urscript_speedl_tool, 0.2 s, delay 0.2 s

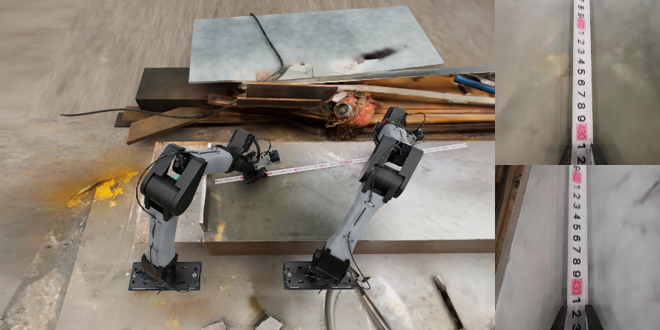R 560 856 526, 58 81 9, 17 -1 -99, 15. L 69 857 443, 63 77 12, 18 1 -98, 15. Camera 871, 1 87 49, 100 -1 0

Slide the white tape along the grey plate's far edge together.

speedl(in_tool([0.008, -0.013, -0.003, -0.02, 0.02, 0.07]), a=5) # right
rq_move(255) # right
speedl(in_tool([0.016, -0.041, -0.008, -0.04, 0.00, 0.05]), a=5) # left
rq_move(231) # left
